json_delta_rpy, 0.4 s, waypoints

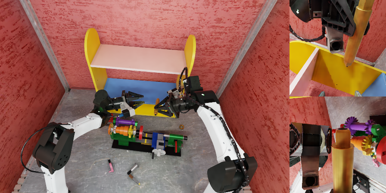R 362 -91 321, 15 83 -54, -20 -51 -84, 18. L 417 -16 314, 15 -98 13, -33 -17 -93, 32. Camera -60 -33 882, 66 0 -75, 4 -100 3

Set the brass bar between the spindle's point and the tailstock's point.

{"right": {"position": {"x": 1.7, "y": -0.2, "z": -7.7}, "rotation": {"roll": -0.7, "pitch": 0.8, "yaw": 0.1}, "grip": 0.00}, "left": {"position": {"x": -18.2, "y": -20.9, "z": -2.3}, "rotation": {"roll": -0.4, "pitch": -9.5, "yaw": -5.6}, "grip": 0.34}}
